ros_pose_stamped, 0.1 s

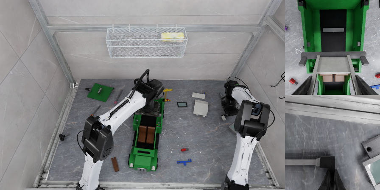R 445 -467 23, -1 -30 -95, -99 -10 5, 8. L 363 39 170, 26 -4 -97, -14 -99 1, 70. Camera -111 65 899, 63 0 -78, 0 -100 0
right_pose: {position: {x: 0.4445, y: -0.4674, z: 0.0232}, orientation: {x: 0.734, y: -0.661, z: 0.098, w: 0.119}}
right_gripper: {position: 0.0077}
left_pose: {position: {x: 0.3633, y: 0.0387, z: 0.1698}, orientation: {x: 0.989, y: -0.068, z: 0.130, w: 0.012}}
left_gripper: {position: 0.0699}

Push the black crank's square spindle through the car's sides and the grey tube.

right_pose: {position: {x: 0.4431, y: -0.4571, z: 0.0733}, orientation: {x: 0.752, y: -0.643, z: 0.094, w: 0.111}}
right_gripper: {position: 0.0000}
left_pose: {position: {x: 0.3635, y: 0.0388, z: 0.1698}, orientation: {x: 0.989, y: -0.068, z: 0.131, w: 0.012}}
left_gripper: {position: 0.0297}
